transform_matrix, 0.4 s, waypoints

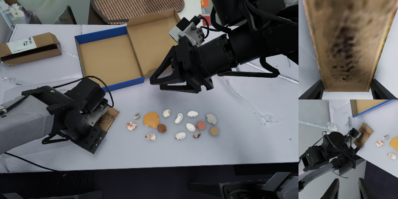R 248 -25 255, 0 76 -65, -1 -65 -76, 33. L 198 187 15, -1 3 -100, -51 -86 -2, 74. Camera 67 23 560, 42 -6 -91, -7 -100 4
right matrix: 1.000 -0.009 0.000 0.248 -0.006 -0.647 0.762 -0.025 -0.007 -0.762 -0.647 0.255; gripper: 0.033
left matrix: 0.863 -0.506 -0.012 0.198 -0.505 -0.862 0.033 0.187 -0.027 -0.023 -0.999 0.015; gripper: 0.074

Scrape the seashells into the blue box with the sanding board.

right matrix: 1.000 -0.008 0.002 0.248 -0.007 -0.649 0.761 0.005 -0.005 -0.761 -0.649 0.230; gripper: 0.032
left matrix: 0.896 -0.443 -0.026 0.186 -0.444 -0.891 -0.099 0.179 0.020 0.100 -0.995 0.063; gripper: 0.060
